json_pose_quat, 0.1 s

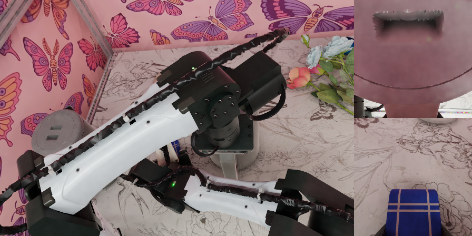R 273 217 42, 71 27 -65, 38 -93 3, 51. L 232 52 215, 19 0 -98, 3 -100 1, 34. Camera -2 4 700, 50 27 -82, 14 -96 -23
{"right": {"position": [0.273, 0.217, 0.042], "rotation": [0.068, -0.889, -0.181, -0.416], "gripper": 0.051}, "left": {"position": [0.232, 0.052, 0.215], "rotation": [0.001, 0.995, 0.015, 0.097], "gripper": 0.034}}

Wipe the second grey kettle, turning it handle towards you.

{"right": {"position": [0.273, 0.216, 0.021], "rotation": [0.068, -0.894, -0.185, -0.402], "gripper": 0.010}, "left": {"rotation": [0.001, 0.995, 0.016, 0.098], "gripper": 0.000}}
